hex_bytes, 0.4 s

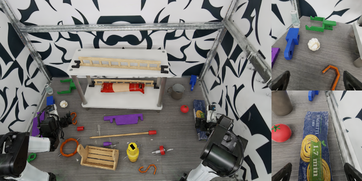R 398 837 465, 6 61 79, 100 0 -7, 93. L -443 813 485, -20 40 89, 97 -6 24, 93. Camera 889, 0 77 63, 100 1 0

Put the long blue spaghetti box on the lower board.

7F67FE9417FD80E7FE000800800800800800800000
